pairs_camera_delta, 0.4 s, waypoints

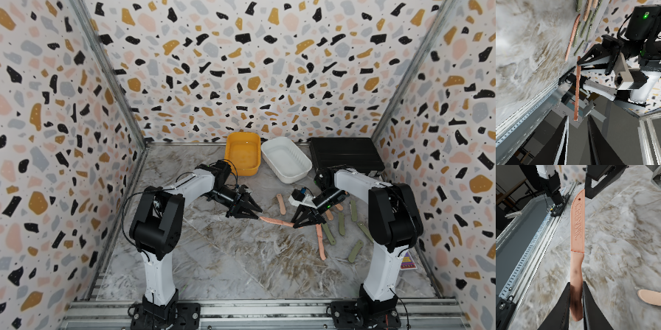R 166 203 831, -76 64 15, -23 -47 85, 17. L 29 159 794, 88 47 1, 44 -82 -36, 27. Camera 871, 1 -65 -76

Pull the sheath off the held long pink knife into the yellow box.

R: rotation rx=+0.0 ry=+0.1 rz=-0.1 grip=-17 | L: position x=+32 y=+20 z=+2 rotation rx=+0.1 ry=+0.4 rz=-0.2 grip=-1
